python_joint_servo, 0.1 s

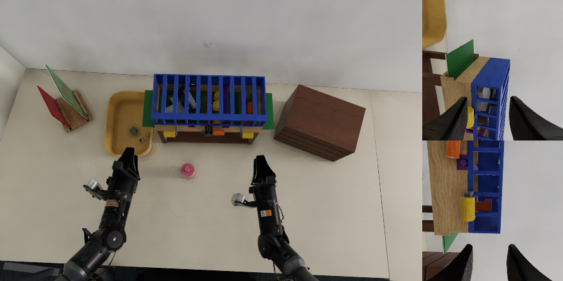R joints 35 84 -27 33 -57 -108, 367 -156 243, 99 15 -2, 3 -1 100, 29. L joints -33 72 -33 -60 -32 -43, 356 193 265, 97 -6 -25, 25 2 97, 35. Camera 195 -3 1002, 28 -2 -96, 5 -100 3
right.servo_j([0.607, 1.467, -0.466, 0.568, -0.998, -1.881])
right.gripper.move(0.029)
left.servo_j([-0.571, 1.252, -0.582, -1.051, -0.563, -0.758])
left.gripper.move(0.035)

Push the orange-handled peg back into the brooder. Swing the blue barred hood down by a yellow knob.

right.servo_j([0.591, 1.449, -0.453, 0.563, -0.977, -1.888])
right.gripper.move(0.030)
left.servo_j([-0.569, 1.236, -0.563, -1.063, -0.549, -0.742])
left.gripper.move(0.036)
